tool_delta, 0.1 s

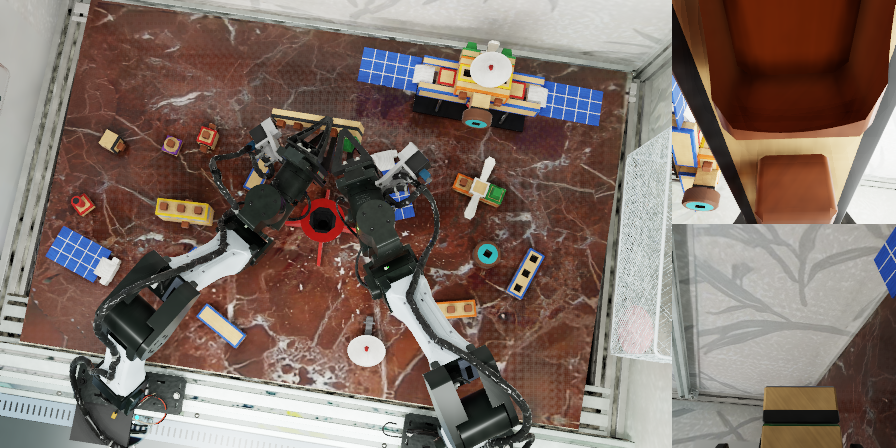R 23 1142 338, -24 14 96, 26 96 -8, 53. L -13 1159 368, 56 -9 82, -27 -96 8, 31. Camera 1361, 0 98 17, 100 0 0

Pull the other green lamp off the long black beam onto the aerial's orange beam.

R500505505500499500501 L500500500500500500469
